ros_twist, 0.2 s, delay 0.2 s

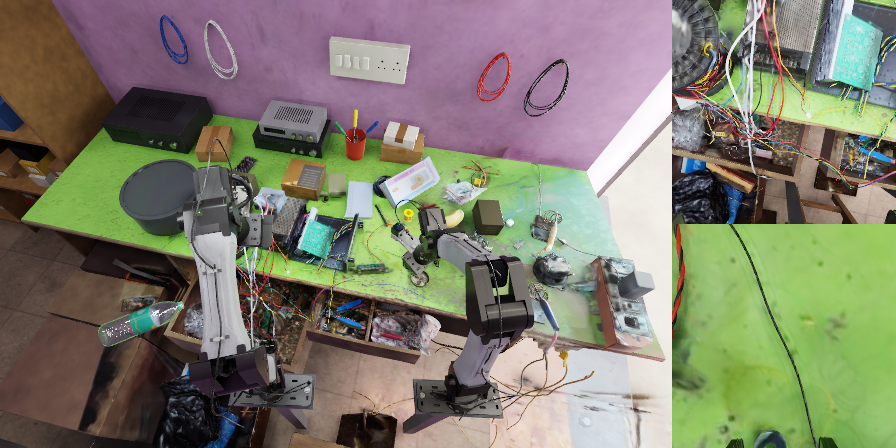R 364 -137 30, 26 22 -94, 70 -71 3, 36. L 274 278 302, 45 -1 -89, 2 -100 2, 92. Camera -157 48 983, 56 4 -82, 4 -100 -2

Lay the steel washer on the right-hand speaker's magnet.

right_twist: {linear: {x: 0.003, y: -0.002, z: 0.004}, angular: {x: 0.03, y: -0.02, z: 0.00}}
right_gripper: {position: 0.036}
left_twist: {linear: {x: 0.000, y: 0.000, z: 0.000}, angular: {x: 0.00, y: 0.00, z: 0.00}}
left_gripper: {position: 0.092}
